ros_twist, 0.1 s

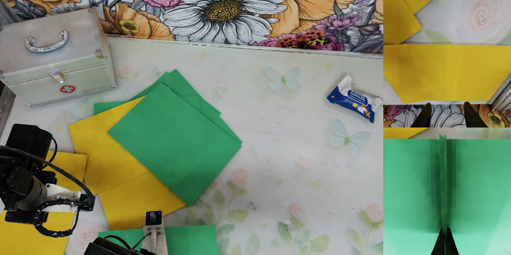R 117 69 87, 0 0 -100, 14 -99 0, 2. L 240 336 106, 0 22 -97, -100 1 0, 42. Camera 149 3 772, 40 3 -92, 8 -100 0

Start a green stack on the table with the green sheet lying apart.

right_twist: {linear: {x: 0.080, y: -0.188, z: -0.012}, angular: {x: -0.01, y: 0.02, z: -0.06}}
right_gripper: {position: 0.000}
left_twist: {linear: {x: 0.130, y: -0.177, z: -0.014}, angular: {x: -0.37, y: -0.07, z: 0.83}}
left_gripper: {position: 0.058}
